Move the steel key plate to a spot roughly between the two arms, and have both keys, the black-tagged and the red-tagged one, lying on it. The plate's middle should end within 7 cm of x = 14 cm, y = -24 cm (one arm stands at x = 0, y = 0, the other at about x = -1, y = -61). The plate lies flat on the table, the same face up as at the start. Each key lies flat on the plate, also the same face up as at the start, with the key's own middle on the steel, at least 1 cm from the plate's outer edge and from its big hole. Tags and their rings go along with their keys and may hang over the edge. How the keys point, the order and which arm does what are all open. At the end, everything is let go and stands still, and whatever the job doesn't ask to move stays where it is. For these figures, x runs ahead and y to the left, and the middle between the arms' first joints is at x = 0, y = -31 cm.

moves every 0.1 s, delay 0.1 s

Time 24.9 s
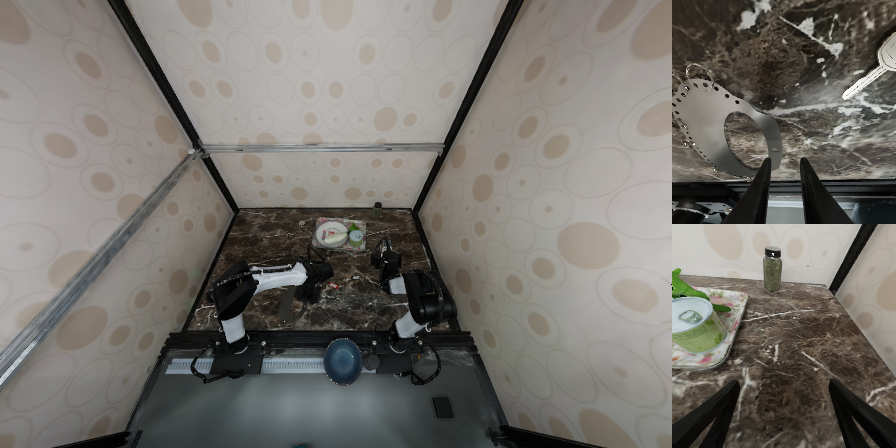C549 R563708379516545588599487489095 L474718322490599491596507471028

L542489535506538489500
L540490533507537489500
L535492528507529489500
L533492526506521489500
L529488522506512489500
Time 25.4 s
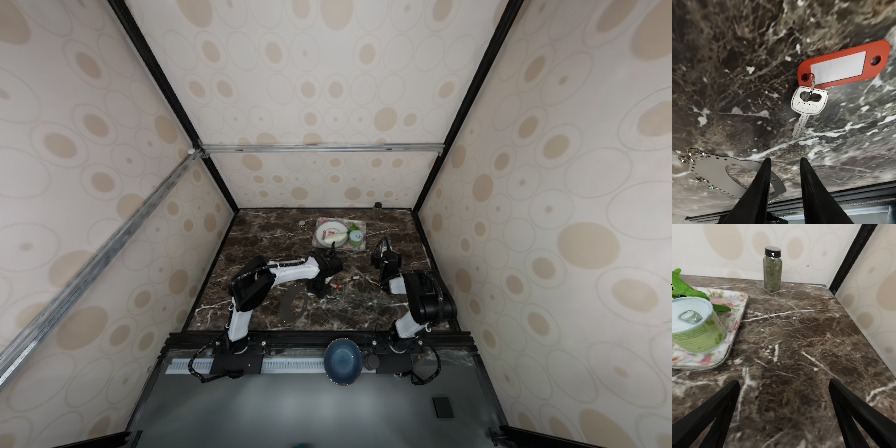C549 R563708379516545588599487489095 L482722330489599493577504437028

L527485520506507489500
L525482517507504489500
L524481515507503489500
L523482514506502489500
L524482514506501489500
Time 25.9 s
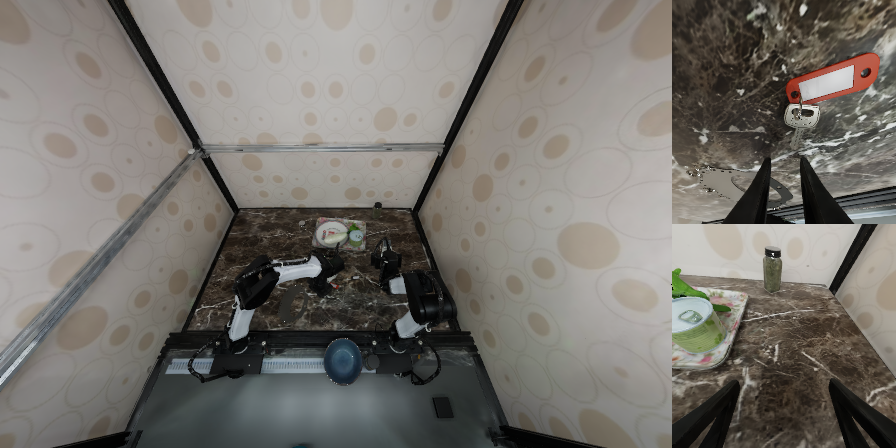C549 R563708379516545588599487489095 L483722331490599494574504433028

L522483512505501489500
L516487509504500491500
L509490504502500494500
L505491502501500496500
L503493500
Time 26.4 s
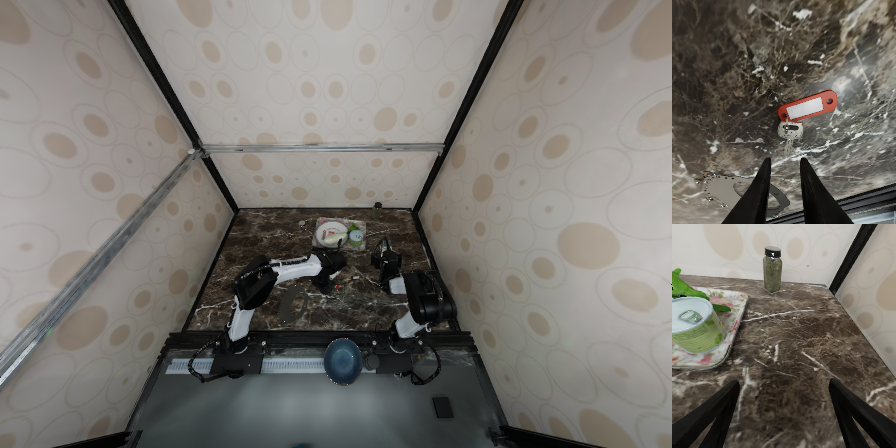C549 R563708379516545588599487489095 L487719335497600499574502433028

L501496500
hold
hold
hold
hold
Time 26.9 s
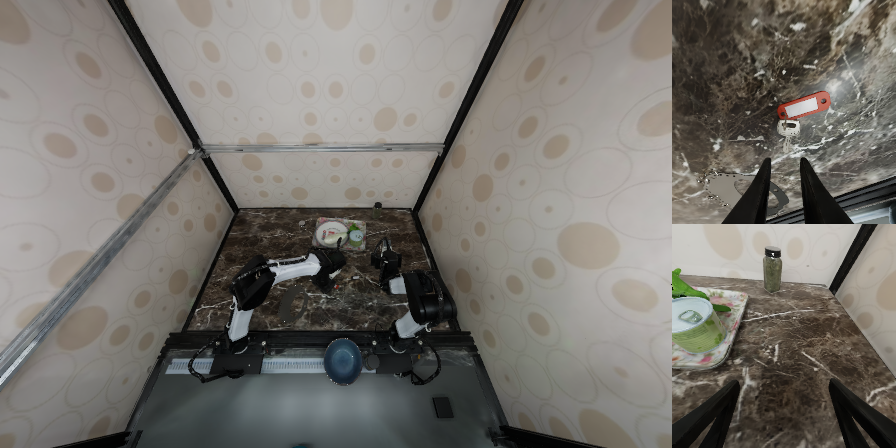C549 R563708379516545588599487489095 L488718335499600499574500433028

hold
L503502499500502501500
L506505498500504501500
L506510497500504502500
L503516496499503503500
L501520495499502503500
L501523495498502503500
L499524495498502504500
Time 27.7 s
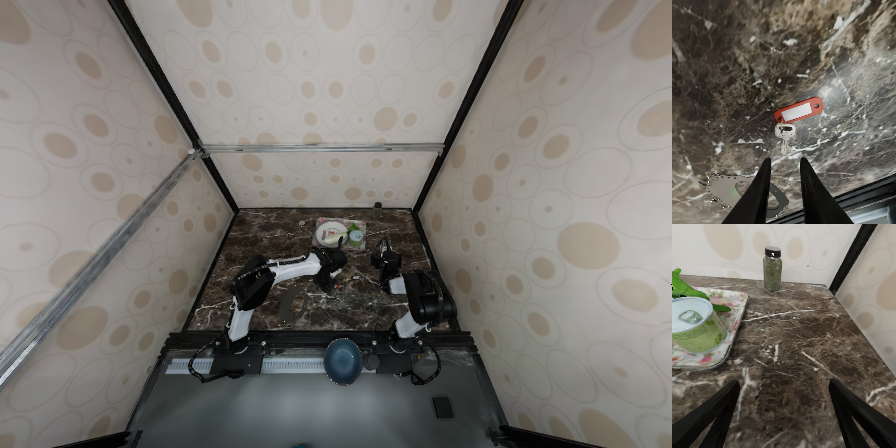C549 R563708379516545588599487489095 L490717336501600501573500432028

L498525493498502505500
L496525493498502505500
L496525492498501505500
L495526492497501505500
L494526491497501505500
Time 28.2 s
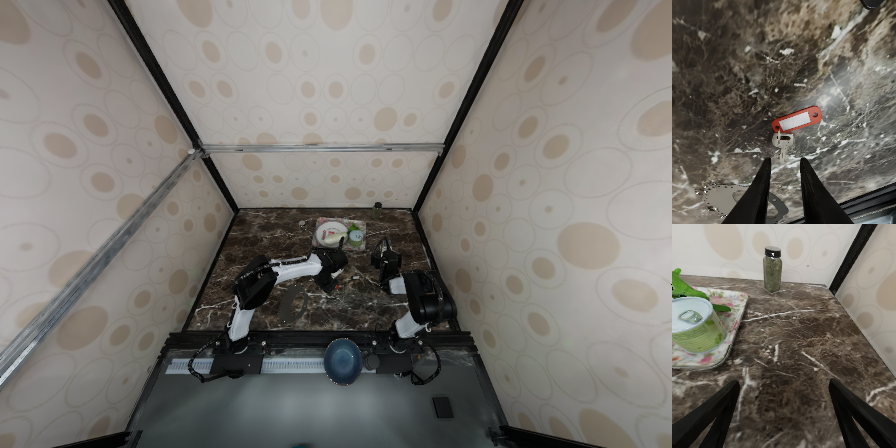C549 R563708379516545588599487489095 L491720337502600502573500431028

L493525491497501505500
L492523491497501505500
L493521491497501505495
L493520491497501505495
L493520491497501506493
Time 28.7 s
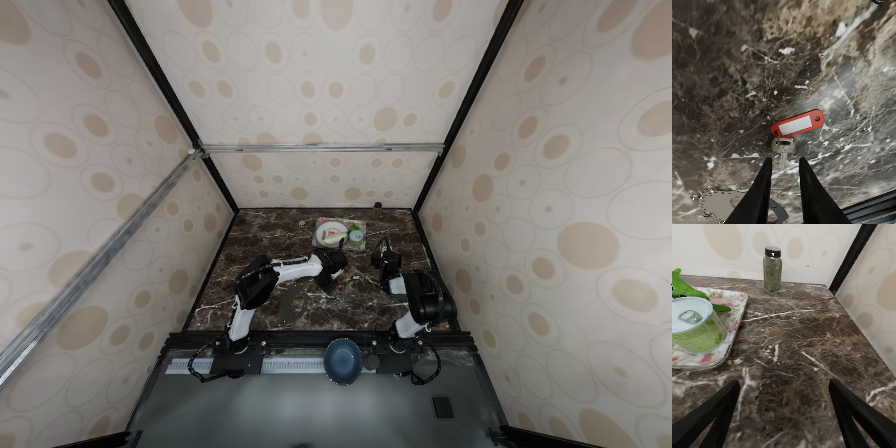C549 R563708379516545588599487489095 L491721337502600502573500431024

L493520491497501506493
L493517492497501505493
L495510494498501503493
L496507496499500502493
L496507496499500502494
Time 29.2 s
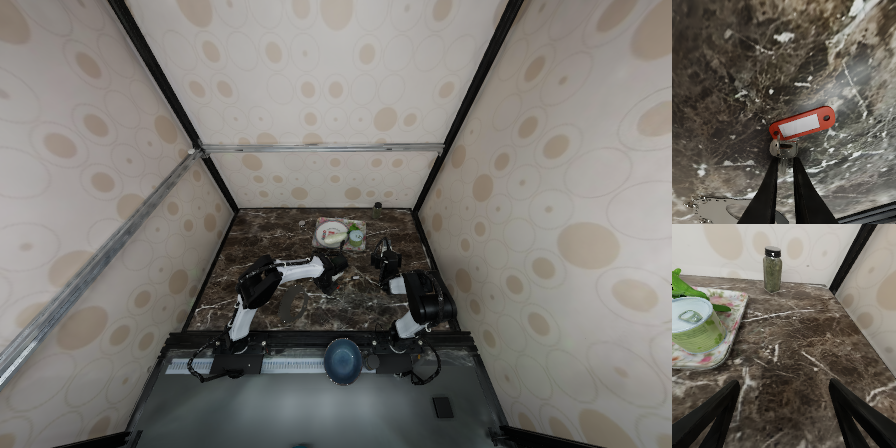C549 R563708379516545588599487489095 L491724336500600501572501431012

L496507496499500502495
L496507496498500502495
L495506496498500502495
L496506497498500502495
L496506497499500502495
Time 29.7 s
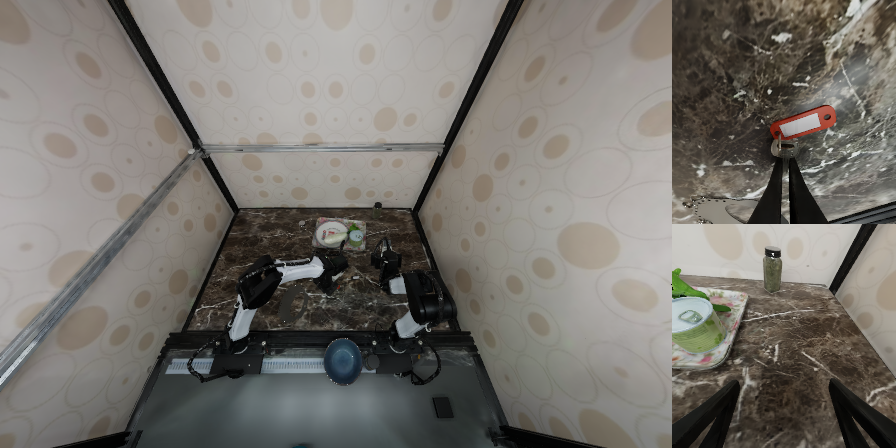C549 R563708379516545588599487489095 L491724336500600501572501430006

L496506497498500502495
L496501497498500502506
L496495497
L496488497
L496482497
L496477497
L499473499
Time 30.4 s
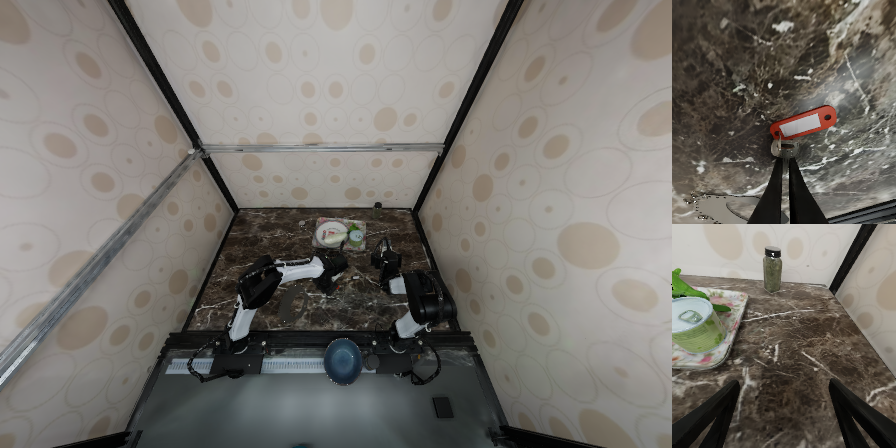C549 R563708379516545588599487489095 L489724334497600499572501430006

L503474502
L506476504502500497500
L507478505503500496500
L508478505503500496500
L508478506503500496500
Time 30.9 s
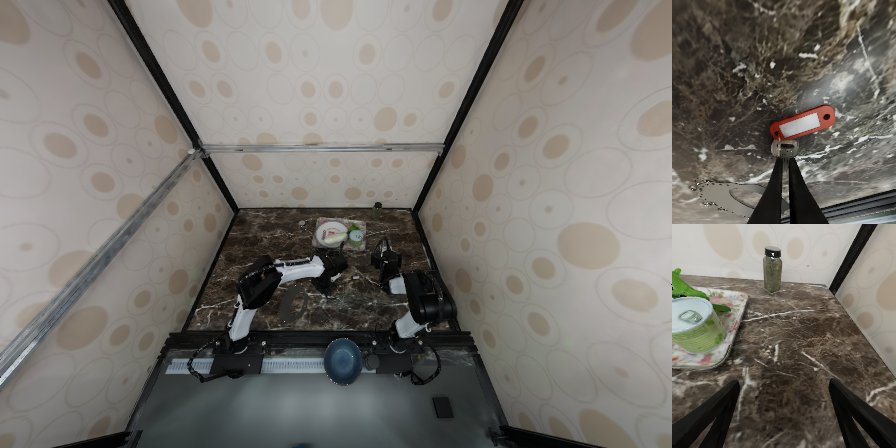C549 R563708379516545588599487489095 L488722333494600497572502430006

L508478506503500496500
L508480506503500496500
L505484505502500496500
L503489503502500497500
L501495501
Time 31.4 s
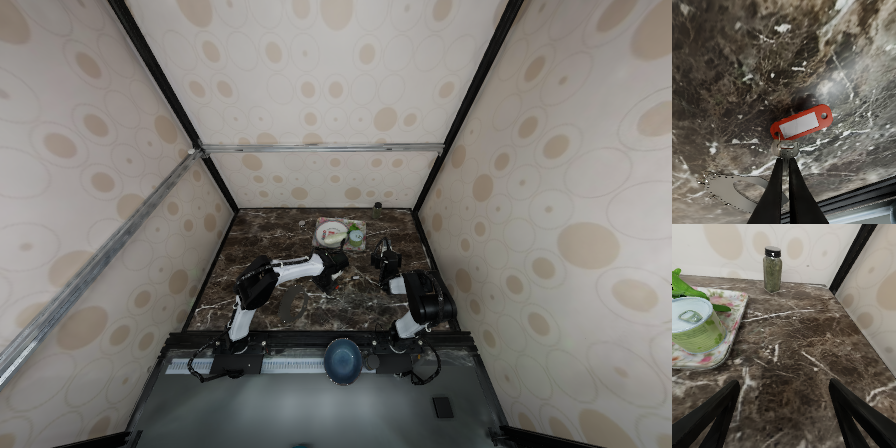C549 R563708379516545588599487489095 L490718334497600499572501430006

hold
hold
hold
hold
hold
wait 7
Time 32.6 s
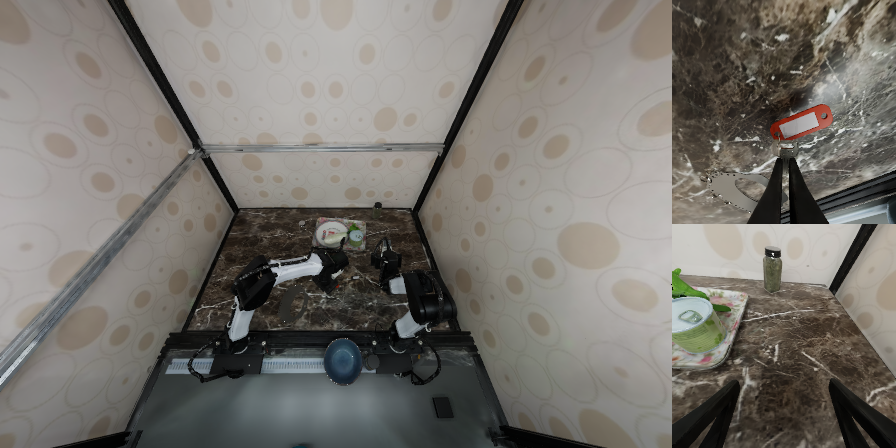C549 R563708379516545588599487489095 L490717334498600500572501430006

hold
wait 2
L493494500
L487487500
L468483499500503500500
L453480499500506500500
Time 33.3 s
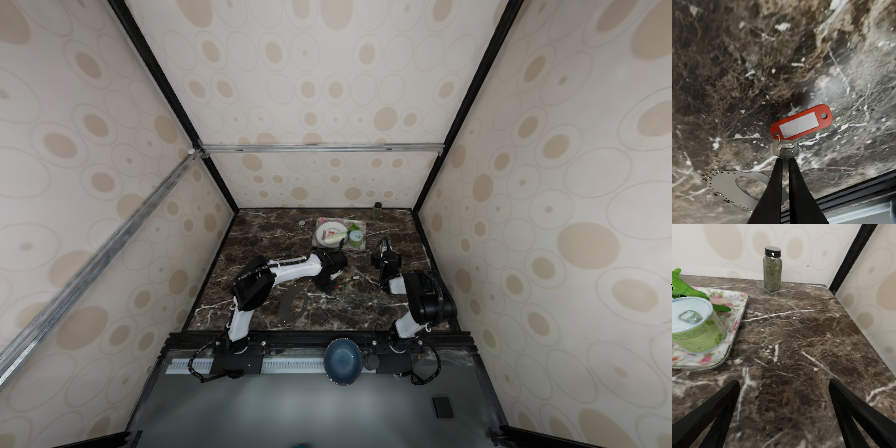C549 R563708379515545588599487489095 L487716334498600499571501429006

L437486499500509501500
L433492499500512500500
L433499499500514500500
L435502500500515499500
L453511502501512499500
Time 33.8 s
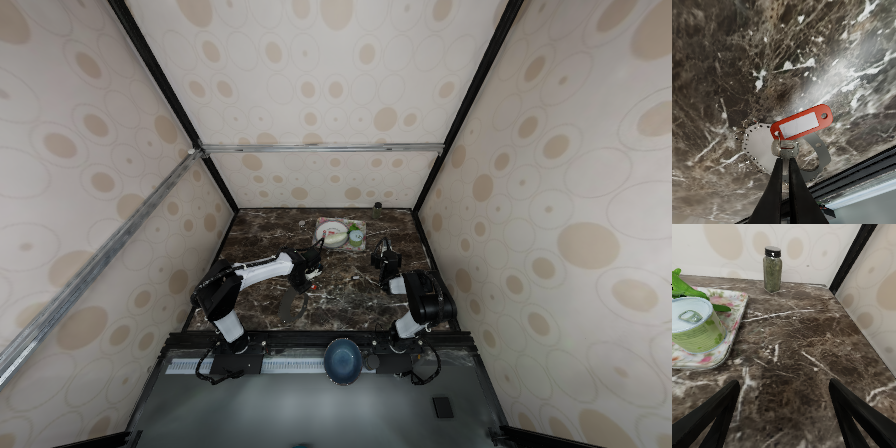C549 R563708379515545588599487489095 L458712331497600497564500423006

L469519503502510499500
L488522504502508499500
L498519505502506499500
L502511508503503499500
L502507507
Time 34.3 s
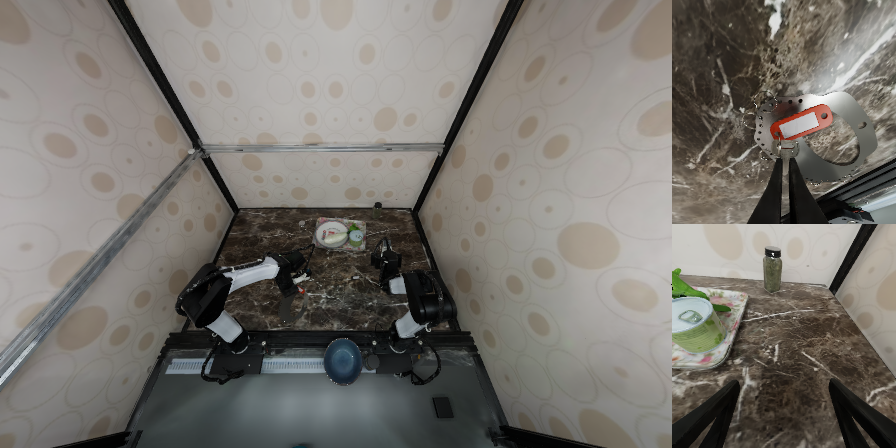C549 R563708379515545588599487489095 L450718331499600499557500418006

L500506504
L498505502
L498505501
L497505500
L498505500
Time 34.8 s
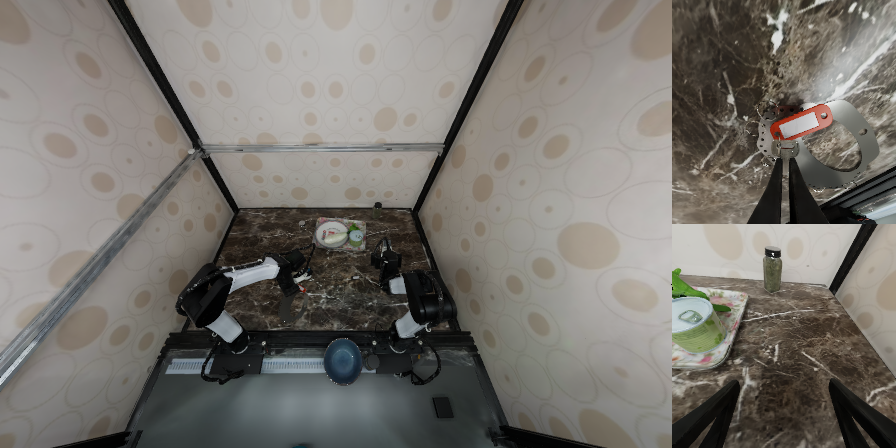C549 R563708379515545588599487489095 L451719332499600499556500417006

L498503500
L498502501
L499500501
hold
hold
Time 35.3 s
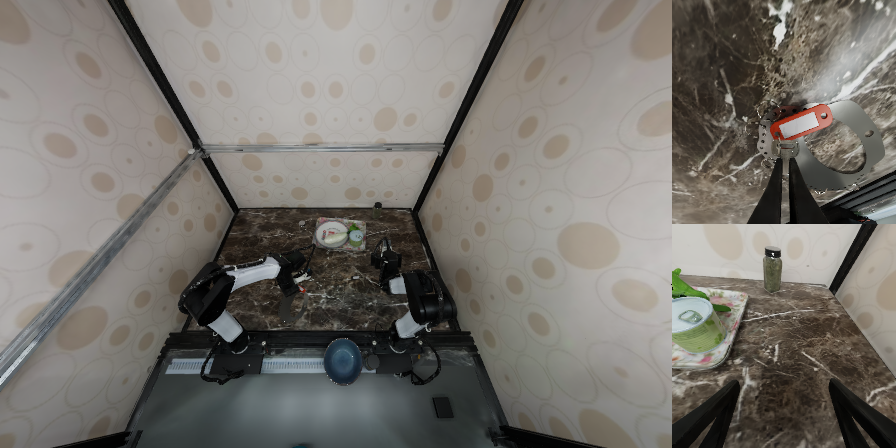C549 R563708379515545588599487489095 L450719332498600499557500418006

hold
L501494499
L501489498
L503486493499506500500
L507483489500513499500
L511484485501524498500
L514485481501534497500
L513493480501533498500
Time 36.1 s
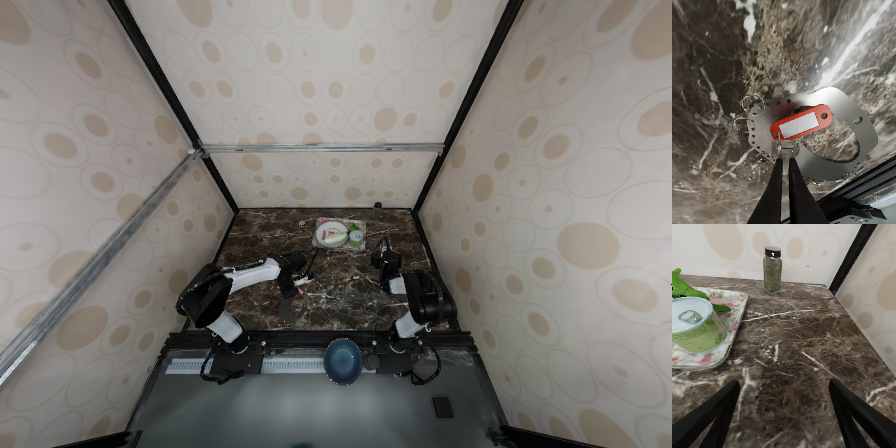C549 R563708379515545588599487489095 L452717328498600499541500409006

L509500479500530499500
L505507484500520500500
L504508493501512499500
L505504500502506497500
L505501501502503497500
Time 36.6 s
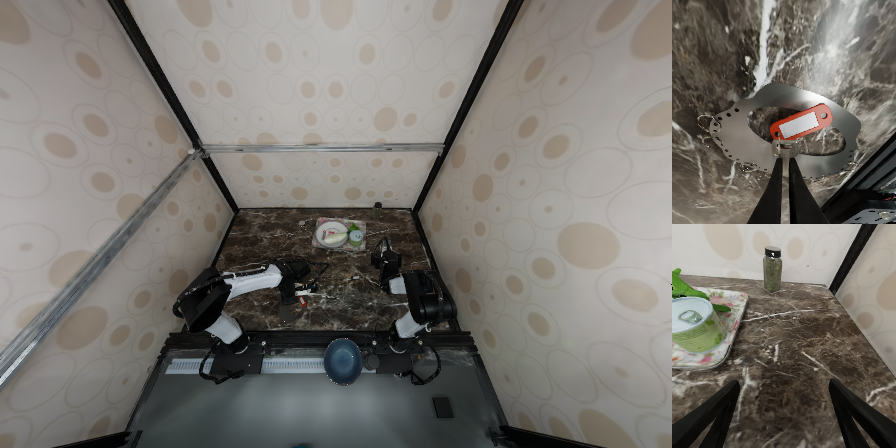C549 R563708379515545588599487489095 L453720323496600498518499402006

L505499500501502498500
L504499499
L503498499
L503498499
L503498499
L503498499
L502498499
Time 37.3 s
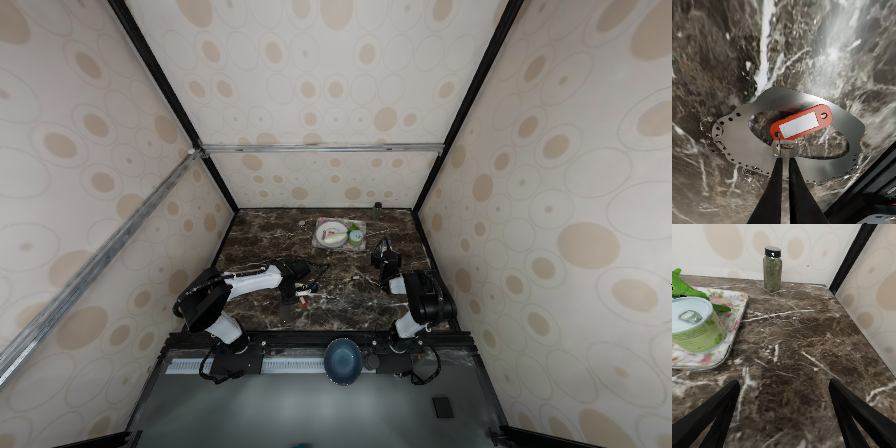C549 R563708379515545588599487489095 L454720323497600499516500401006

L502498500
L502498500
L501498500
L501499500
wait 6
L500494501
L500489501
L497486506500494500500
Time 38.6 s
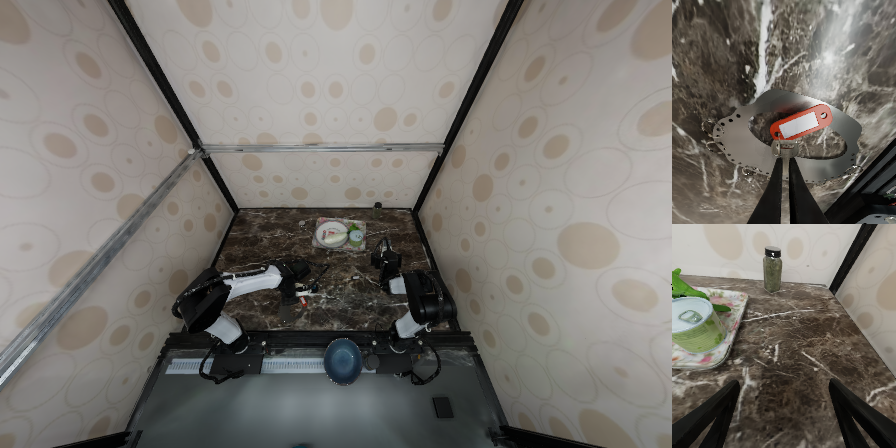C549 R563708379515545588599487489095 L454719323498600499516500401006

L495485511500487500500
L492489517500476501500
L488494520499467501500
L488501519499467501500
L489508517498470502500
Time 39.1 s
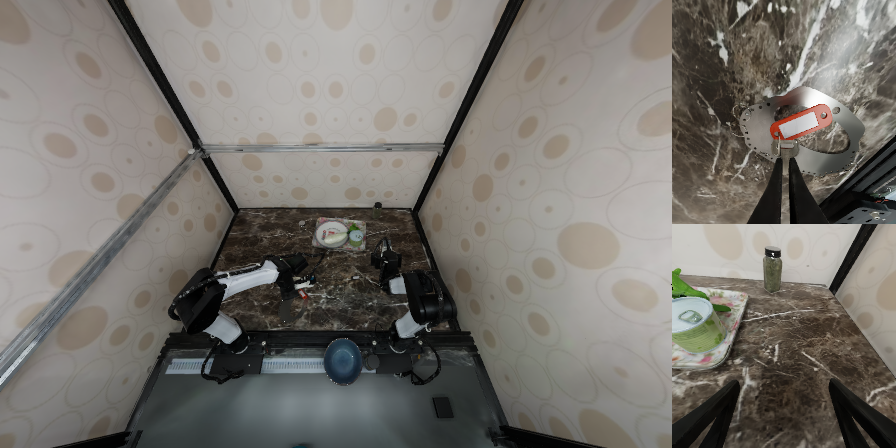C549 R563708379515545588599487489095 L452715329500600501539501408006

L493514511498480502500
L497516508499487502500
L499511506500493501500
L498508504499495501500
L496507501498496502500
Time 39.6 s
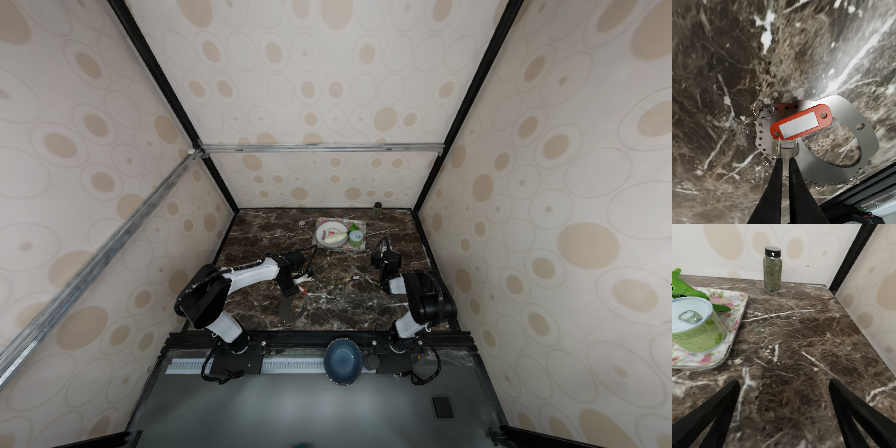C549 R563708379515545588599487489095 L451718331500600501552501414006

L496507500498496502500
L496507500498496502500
L496507500498496502500
L496506500498497502500
L497503500
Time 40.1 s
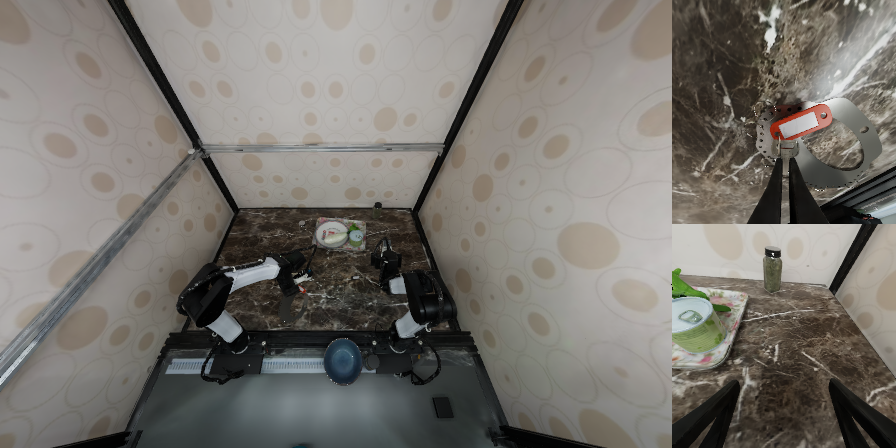C549 R563708379515545588599487489095 L451719331498600499554500416006

hold
hold
hold
R494499493498500500493 L499504500
R488499486495500500493 L499507501
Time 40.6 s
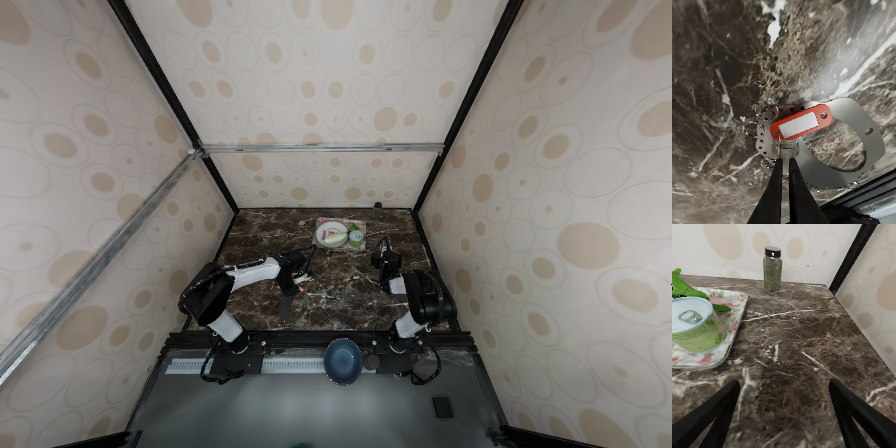C549 R562708379515545588599487490092 L450719331498600499555500416006

R481498476484498499486 L499510501
R479500469474498499489 L499510500
R479505464463498498484 L500509500
R479514458455497497489 L500507500
R481527447448495497484 L500505501501501500507
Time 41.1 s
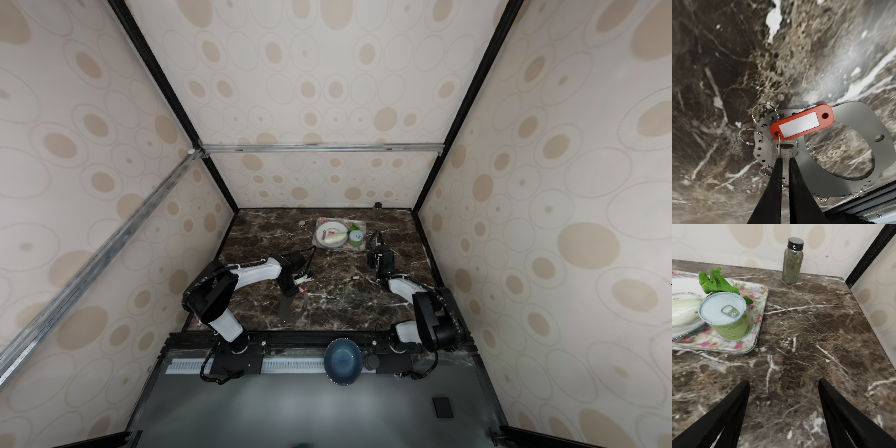C549 R551701374508563577599487500068 L450723332498600498555500417006

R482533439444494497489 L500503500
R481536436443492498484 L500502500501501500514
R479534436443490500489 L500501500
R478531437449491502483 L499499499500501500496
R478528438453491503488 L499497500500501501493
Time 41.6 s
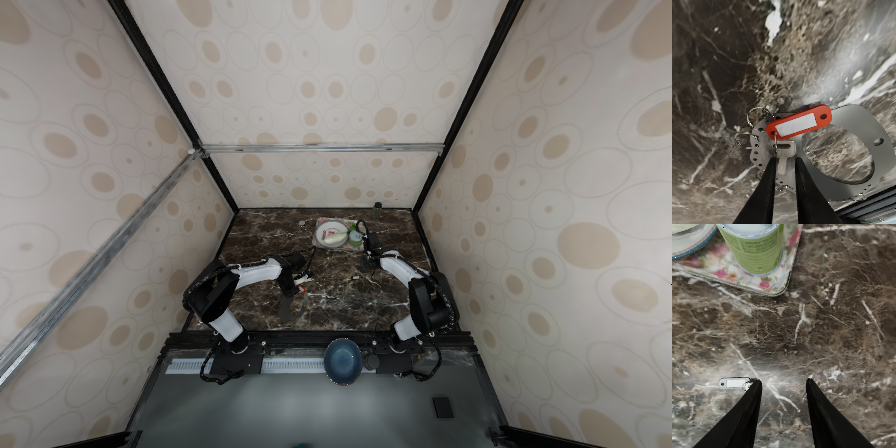C549 R540711358502597524598493520039 L450723332498600499555500417010

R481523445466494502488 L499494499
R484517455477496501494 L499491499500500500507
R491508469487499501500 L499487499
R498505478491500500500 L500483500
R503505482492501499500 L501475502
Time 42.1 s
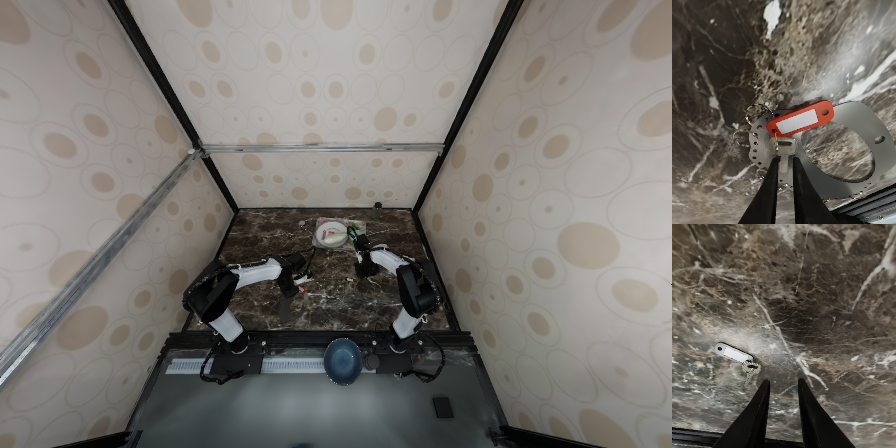C549 R534716350499600506597500526031 L449723331497600497555499417014

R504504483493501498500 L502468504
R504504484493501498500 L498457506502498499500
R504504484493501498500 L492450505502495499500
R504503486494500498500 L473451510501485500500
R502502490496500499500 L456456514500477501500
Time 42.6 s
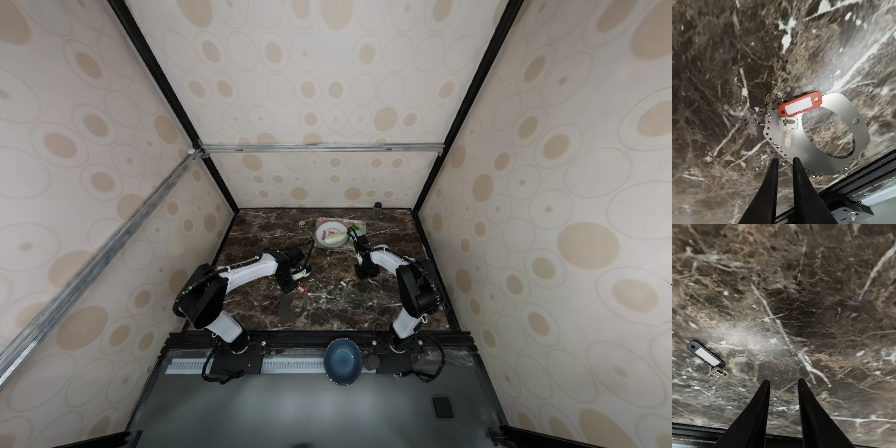C549 R535716347499600502597500525031 L448710334499600500559500420014

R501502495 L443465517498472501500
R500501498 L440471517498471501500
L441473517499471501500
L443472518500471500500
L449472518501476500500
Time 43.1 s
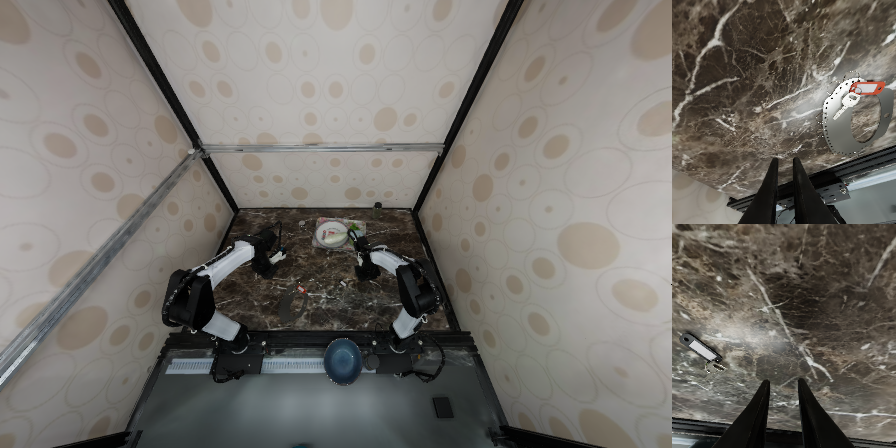C549 R535717345500600500597500525031 L421699345499600498590500456014

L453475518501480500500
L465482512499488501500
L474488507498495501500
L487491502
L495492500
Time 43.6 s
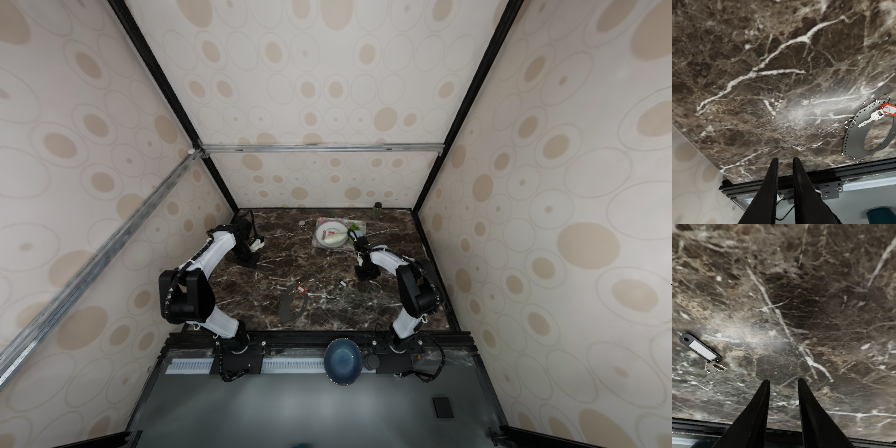C549 R535717345500600500597500525031 L409695350499600499596500472014

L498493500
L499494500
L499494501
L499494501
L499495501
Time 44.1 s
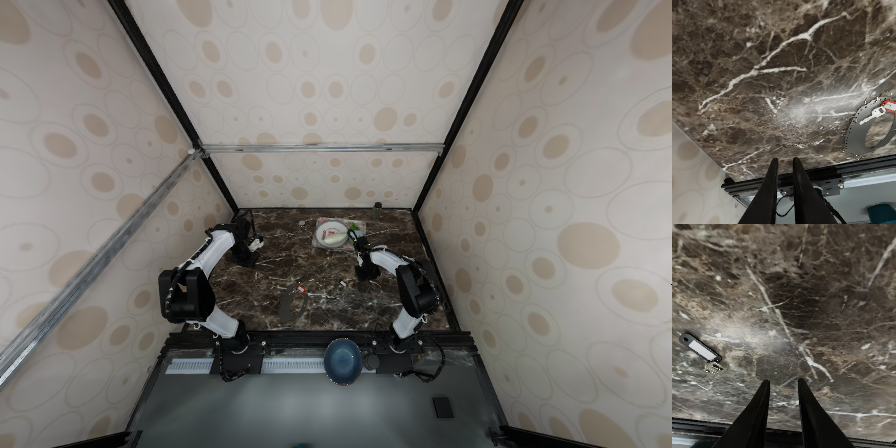C549 R536717345500600500597500525031 L409694350499600498595500470014

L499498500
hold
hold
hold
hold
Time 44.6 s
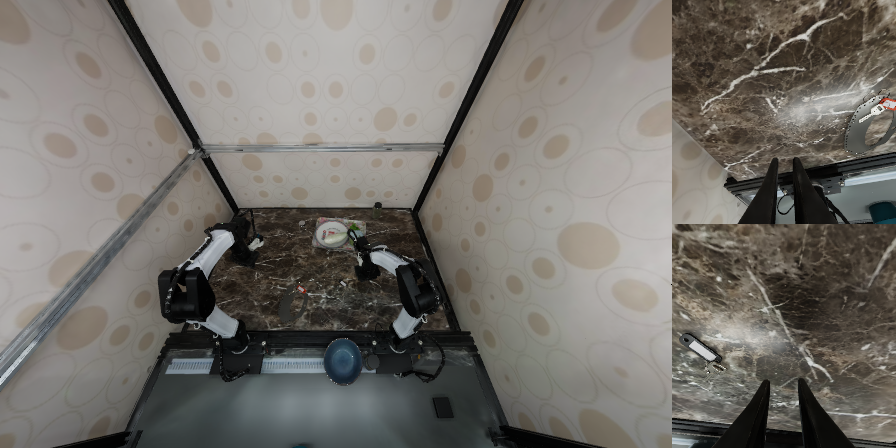C549 R535717346500600500597500525031 L409693349499600498595500469014

hold
R494499497500502500500
R488498494500505500500
R482497490500514500500
R480496488500523500500
R478495487500533500500
R476494486500540500500
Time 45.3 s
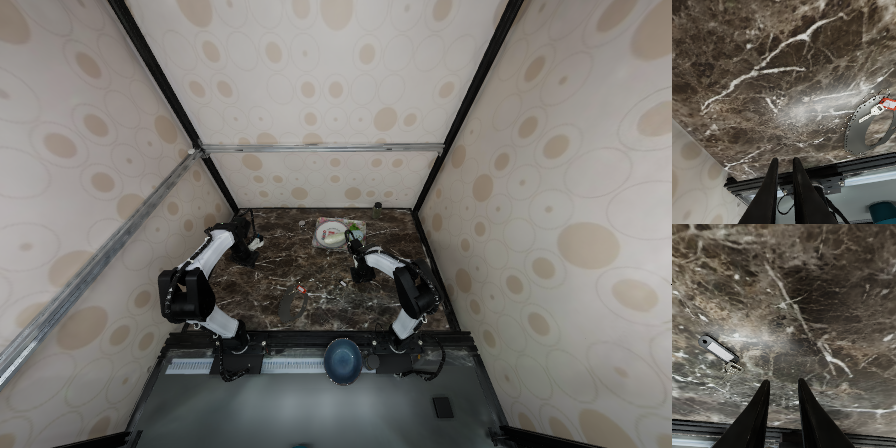C549 R528717342500600500599500511031 L409693349499600498595500469014

R475494485500544500500
R474494486500546500500
R476495488500543500500
R477496491500541500500
R480498494500532499500
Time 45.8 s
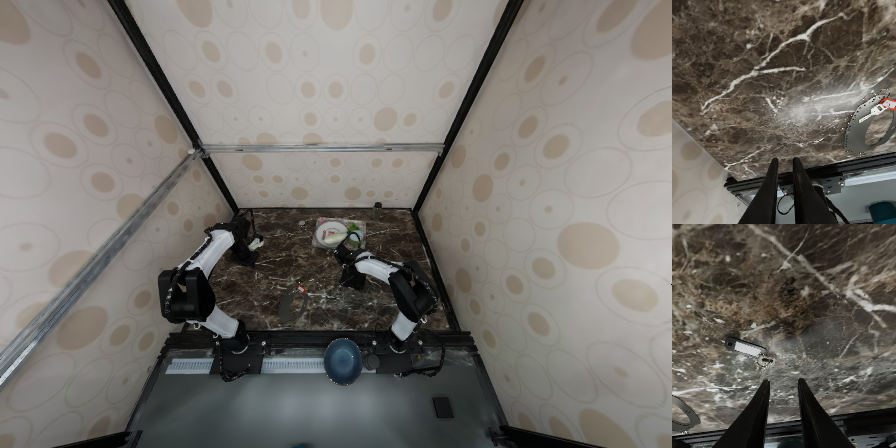C549 R518717335500600499594500465031 L409693349499600498595500469014

R483499495501524499500
R489498498501515500500
R494496502502509500500
R497496505502506500500
R498496505502504500500
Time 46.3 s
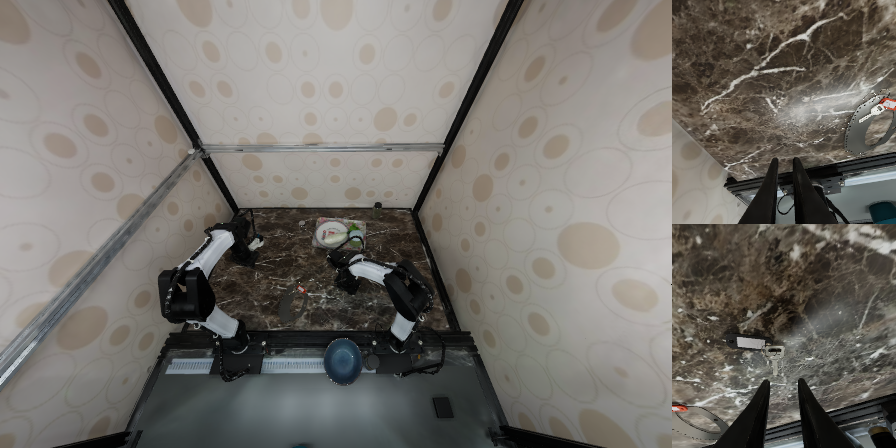C549 R514718332501600498586498449031 L409693349499600498595500469014

R498496505502503500500
R498496505
R498496505
R499497504
R501498502
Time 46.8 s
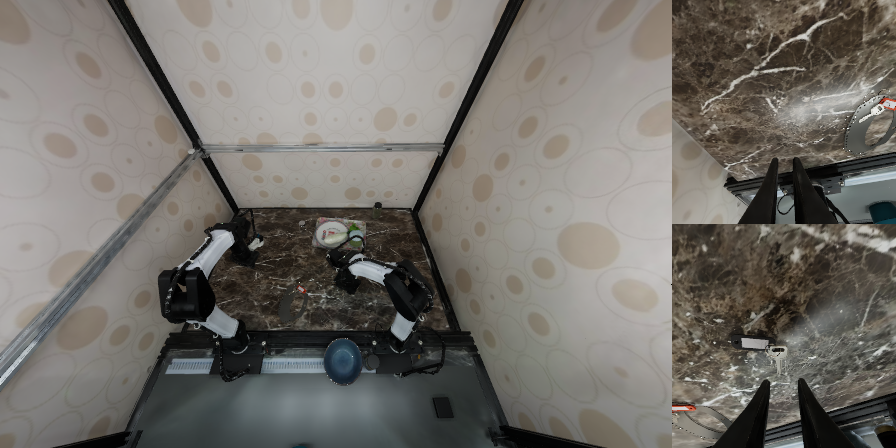C549 R513717333499600499585500447031 L409693349499600498595500469014

R502499501
R502500501
hold
hold
hold
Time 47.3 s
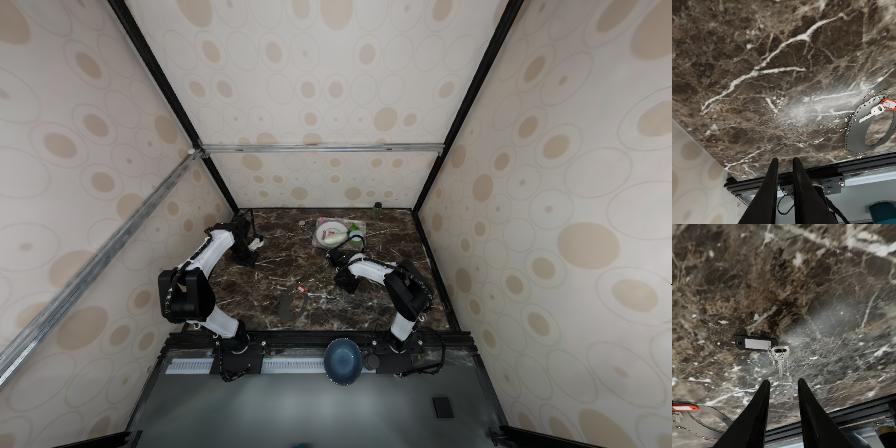C549 R513717334500600500584500446031 L409693349499600498595500469014

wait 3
R497504496
R494509492
R493515491
R495519492
R499519495
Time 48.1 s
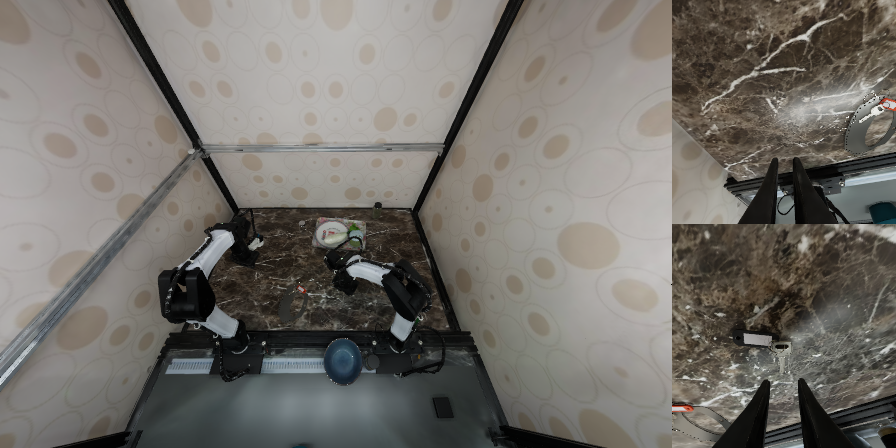C549 R511719331501600499585499448031 L409693350499600498595500469014

R500516498
R499513500
R500512499
R501512499
R501512498
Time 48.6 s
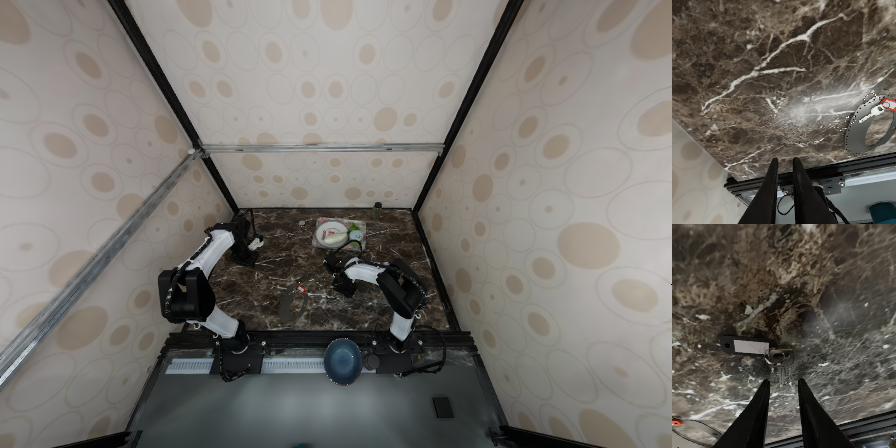C549 R511723331501600499585499447031 L409693350499600498595500469014

R501511498
R501511498
R502511498
R502512498
R502512498
R502512497
R502512497
R503512497
R503512497
R503512497
R503512497
R503512497
R503512497
R503512497
R503512497
R503512496
R503512497
R503512497499500500495
R503512497499500500495
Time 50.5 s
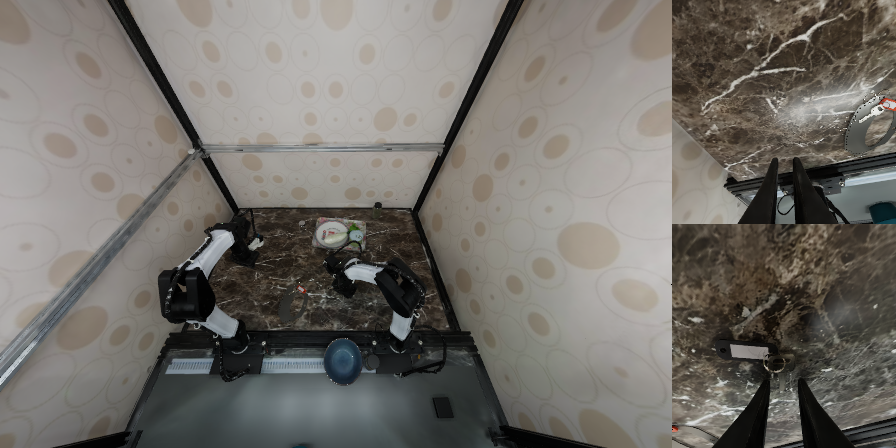C549 R510724332500600500585500447028 L409693350499600498595500469014

R503512497499500500493
R503512496499500500493
R503512496499500500493
R503512496499500500493
R503512496499500500493
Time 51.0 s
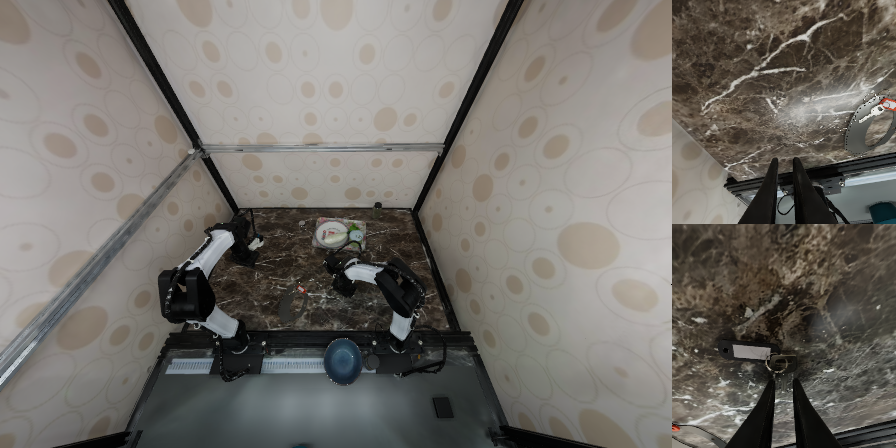C549 R510724332500600500585500447017 L409693350499600498595500469014

R503512496499500500493
R503512496499500500494
R503512496499500500495
R502512496499500500495
R502512496499500500495
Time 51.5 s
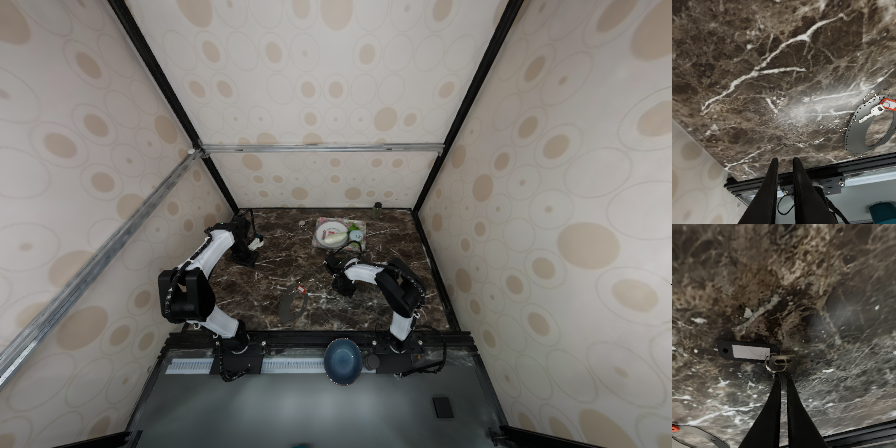C549 R511724332500600500585500447006 L409693350499600498595500469014

R502512496499500500495
R502512496499500500495
R502512496499500500495
R502505496499500500506
R503498495
R503491496
R502485496
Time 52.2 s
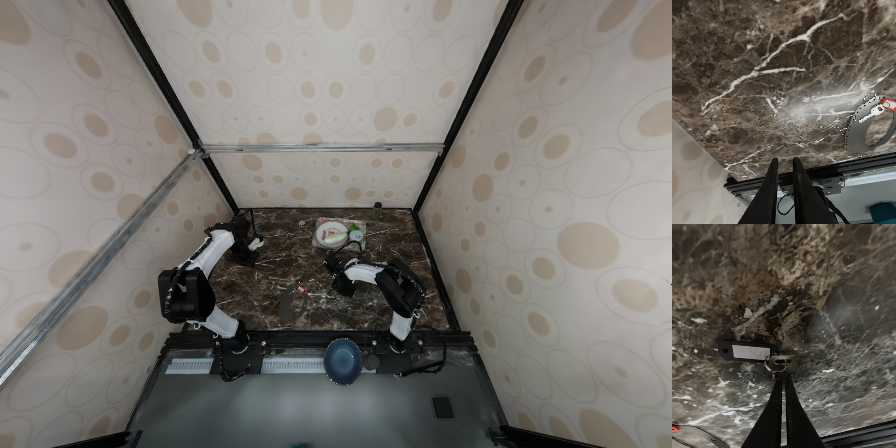C549 R511724332500600500585500447006 L409693350499600498595500469014

R502481496
R500476498
R499478500
R498482500
R499487499
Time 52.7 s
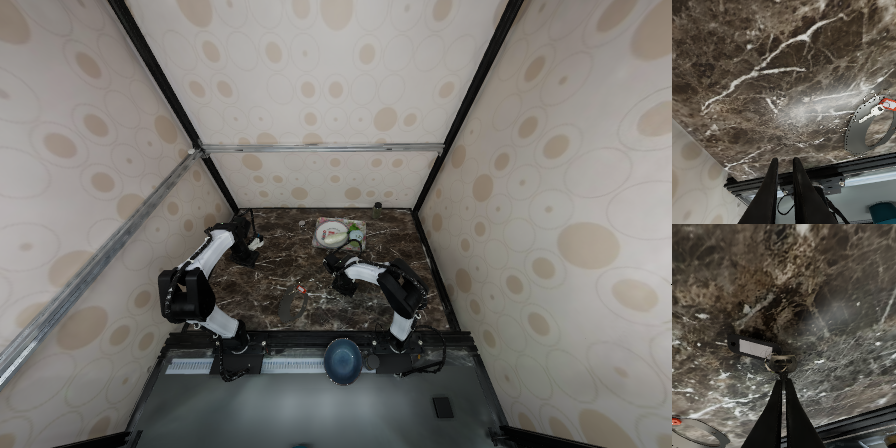C549 R511721331502600499585497447006 L409693350499600498595500469014

R499488500
R498488500
R498488501
R497490501
R498494501
